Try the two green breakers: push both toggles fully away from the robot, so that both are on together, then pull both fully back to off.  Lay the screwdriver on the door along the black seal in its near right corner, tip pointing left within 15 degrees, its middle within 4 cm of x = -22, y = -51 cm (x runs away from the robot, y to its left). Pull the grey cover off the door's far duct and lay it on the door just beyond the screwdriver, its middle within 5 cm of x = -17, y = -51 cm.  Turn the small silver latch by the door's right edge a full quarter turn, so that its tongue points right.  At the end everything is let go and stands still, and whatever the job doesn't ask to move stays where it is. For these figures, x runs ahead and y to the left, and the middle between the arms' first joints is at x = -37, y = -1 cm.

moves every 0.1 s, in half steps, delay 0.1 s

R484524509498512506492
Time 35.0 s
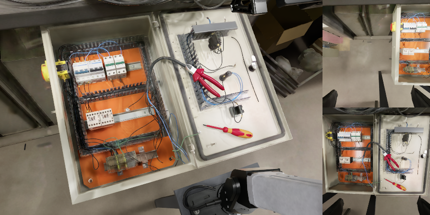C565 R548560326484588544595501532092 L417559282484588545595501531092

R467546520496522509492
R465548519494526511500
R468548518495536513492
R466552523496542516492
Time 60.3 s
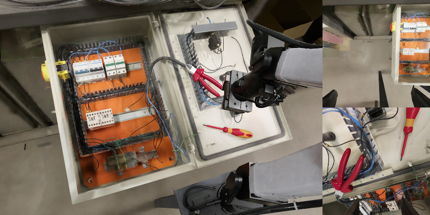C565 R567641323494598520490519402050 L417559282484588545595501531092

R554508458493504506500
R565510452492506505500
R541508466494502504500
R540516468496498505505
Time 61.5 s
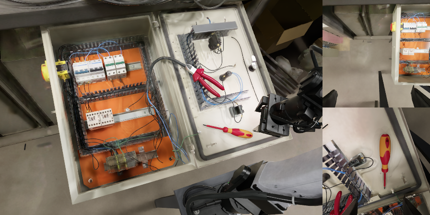C565 R592646310493598516482515403054 L417559282484588545595501531092

R505524487498496506500
R503524486498496506500
R506524485498498506500
R505522487498498506500
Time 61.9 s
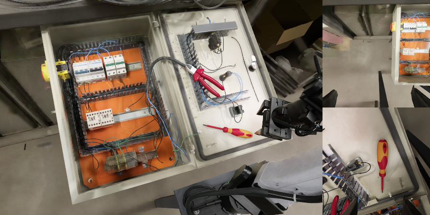C565 R594648309493599516483514403054 L417559282484588545595501531092

R500520487498498506500
R497518492498500506500
R496514494500500506500
R494514493498500506500
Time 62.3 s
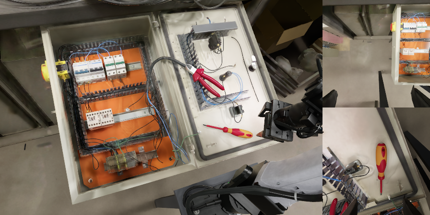C565 R595648308493599516483514402054 L417559282484588545595501531092

R493514495498500506500
R493514495498500506500
R495510496
R496506499
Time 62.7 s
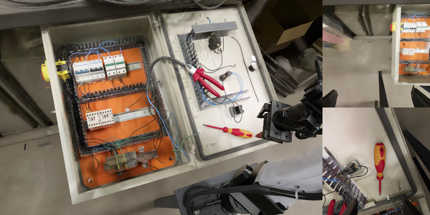C565 R595650307492599515483513402054 L417559282484588545595501531092

hold
hold
hold
hold
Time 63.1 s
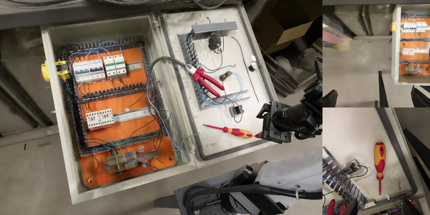C565 R595650307491598515483513402054 L417559282484588545595501531092

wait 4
R499530504
R497558507500498500500
R489560500
R485562499497496503500
R490558509
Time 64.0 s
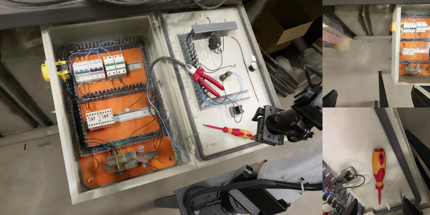C565 R595659308491598516483514402054 L417559282484588545595501531092

R489554507
R486546503
R490538505
R491532507
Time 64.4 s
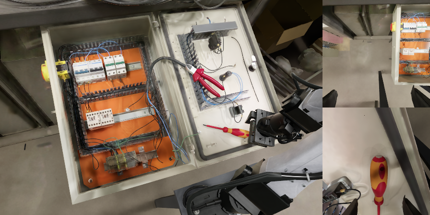C565 R594668309491598516485514402054 L417559282484588545595501531092

R493526506
R495520507
R498514510
R500512511500500500496
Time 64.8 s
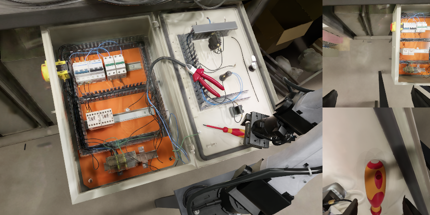C565 R593673309490598515485513402054 L417559282484588545595501531092

R500514513
R503514516
R504512518
R507506520
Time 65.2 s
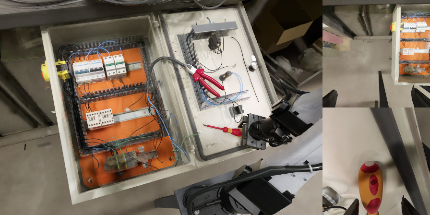C565 R592676308489598514486512402052 L417559282484588545595501531092

R507502520
R508498518
R508498518
R508498518
R508498518
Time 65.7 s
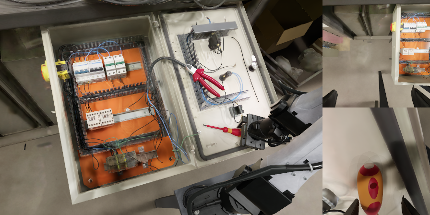C565 R592676308489598514486512402052 L417559282484588545595501531092

R508498514
R503498508
hold
hold
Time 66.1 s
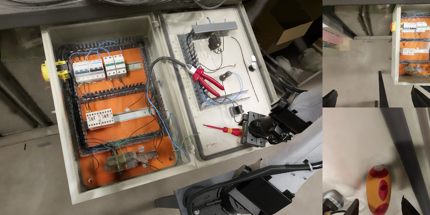C565 R593676310490598515485513402052 L417559282484588545595501531092

hold
R501506503500500500493
R501512503500500500493
R501512503
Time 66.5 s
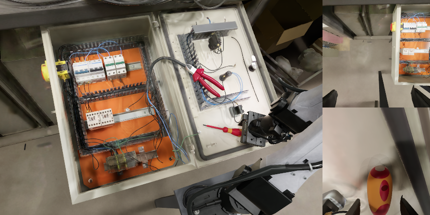C565 R593676311490598515485514402047 L417559282484588545595501531092

R499510502500500500493
R499506502500500500493
R499504502500500500472
R500502500500500500475
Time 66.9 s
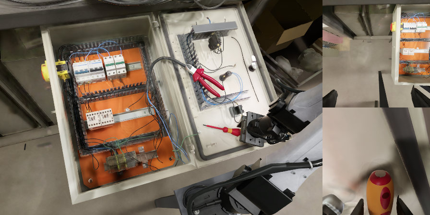C565 R593678311490598515485513402034 L417559282484588545595501531092

R500502500500500500485
R500500500500500500486
R500500500500500500486
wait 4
R505480491
R509460482
R530454488503490497490
R552454498507480494490
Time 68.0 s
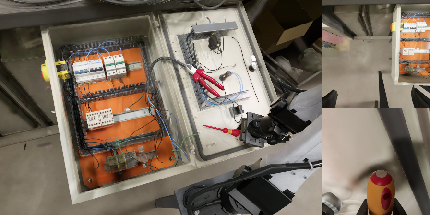C565 R593676310489598513485512402029 L417559282484588545595501531092

R573472510508466490490
R587482524511456489490
R596488530511450487490
R584498521508448490490
